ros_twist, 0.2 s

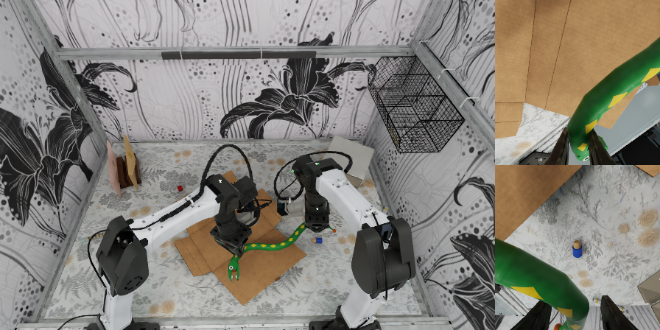R 286 -254 128, -5 -18 -98, 99 -13 -2, 48. L 192 -10 136, -31 -20 -93, -52 -78 35, 20. Camera -117 -38 910, 63 0 -78, -1 -100 0

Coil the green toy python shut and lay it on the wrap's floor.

right_twist: {linear: {x: 0.000, y: 0.000, z: 0.000}, angular: {x: 0.00, y: 0.00, z: 0.02}}
right_gripper: {position: 0.048}
left_twist: {linear: {x: 0.000, y: 0.000, z: 0.000}, angular: {x: 0.00, y: 0.00, z: 0.00}}
left_gripper: {position: 0.000}
